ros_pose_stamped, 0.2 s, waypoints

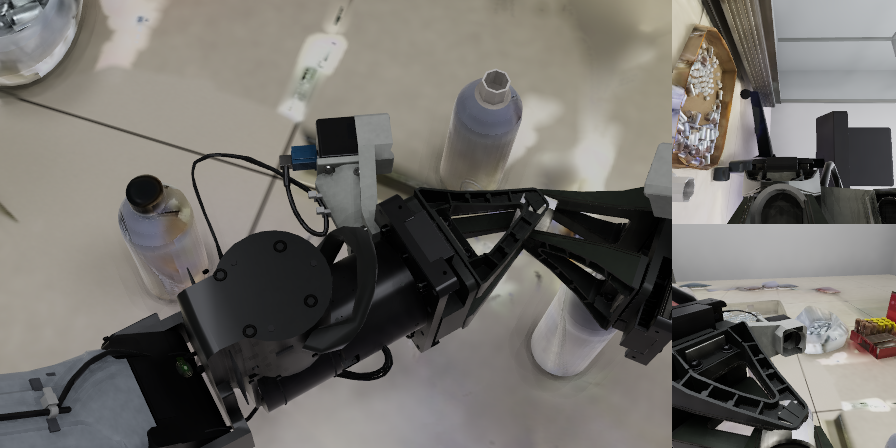R 238 -126 233, 41 91 -1, 91 -41 -2, 26. L 240 -113 236, 51 -86 -2, 2 -2 100, 26. Camera -4 -2 751, 42 1 -91, 1 -100 0
right_pose: {position: {x: 0.2380, y: -0.1263, z: 0.2334}, orientation: {x: -0.601, y: -0.381, z: -0.585, w: 0.389}}
right_gripper: {position: 0.0258}
left_pose: {position: {x: 0.2402, y: -0.1130, z: 0.2359}, orientation: {x: 0.689, y: 0.192, z: 0.184, w: 0.674}}
left_gripper: {position: 0.0261}

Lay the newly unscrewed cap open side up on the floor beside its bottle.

right_pose: {position: {x: 0.2380, y: -0.1263, z: 0.2334}, orientation: {x: -0.601, y: -0.382, z: -0.585, w: 0.389}}
right_gripper: {position: 0.0464}
left_pose: {position: {x: 0.2401, y: -0.1129, z: 0.2367}, orientation: {x: 0.688, y: 0.191, z: 0.185, w: 0.675}}
left_gripper: {position: 0.0000}
